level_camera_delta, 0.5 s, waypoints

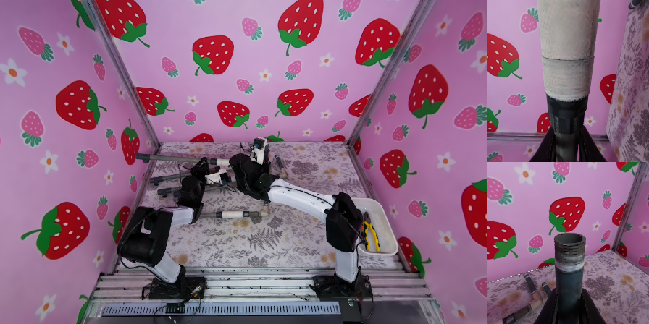R 74 602 554, 43 9 90, 90 -3 -43, 21. L -180 688 578, 10 -1 99, 1 100 1, 22. Camera 894, -1 77 64, 100 2 0

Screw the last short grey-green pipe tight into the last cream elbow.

R498496501500498501479 L493488464505484503478
